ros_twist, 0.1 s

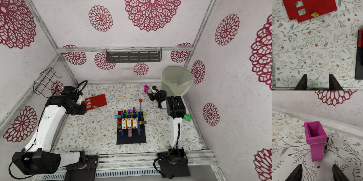R 570 -223 50, 83 48 -30, 50 -86 1, 51. L 268 301 234, 31 -1 -95, 0 -100 1, 34. Camera -116 -46 884, 65 -3 -76, -4 -100 0

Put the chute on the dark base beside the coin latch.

right_twist: {linear: {x: -0.002, y: 0.009, z: -0.024}, angular: {x: 0.00, y: 0.09, z: -0.03}}
right_gripper: {position: 0.051}
left_twist: {linear: {x: 0.000, y: 0.000, z: 0.000}, angular: {x: 0.00, y: 0.00, z: 0.00}}
left_gripper: {position: 0.033}
